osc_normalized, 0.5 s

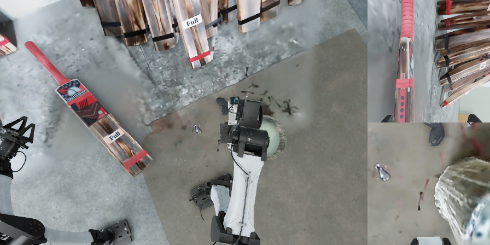R 200 -381 225, 19 -14 -97, -37 -93 6, 21. L 544 330 167, 72 -61 -32, 15 -31 94, 65. Camera 176 -181 947, 16 -7 -98, -39 -92 0

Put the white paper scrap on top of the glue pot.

[-0.223, -0.399, 0.024, -0.022, 0.098, -0.019, 0.63, 0.000, 0.000, 0.000, 0.000, 0.000, 0.000, -0.38]
